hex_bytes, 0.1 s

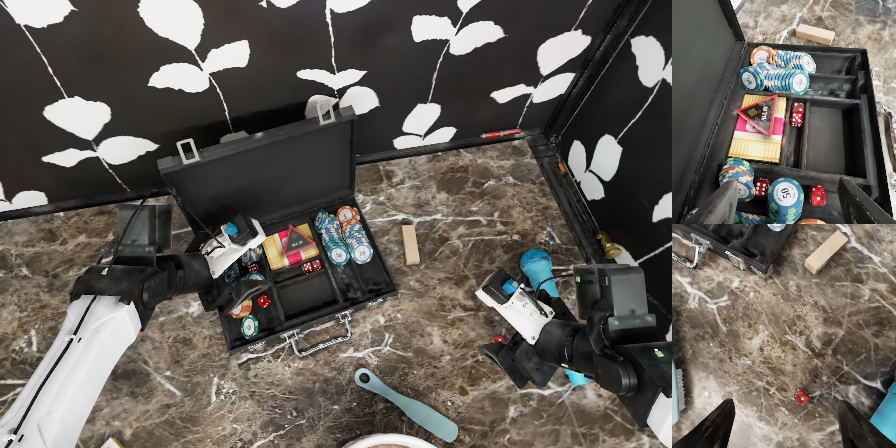R 241 658 181, -38 84 38, 68 -2 73, 76. L -134 670 288, 66 64 38, 47 3 -88, 73. Camera 766, 0 88 48, 100 0 0

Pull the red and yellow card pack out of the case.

80E8007FB8068097EE2CE8127BE8847F780580937B
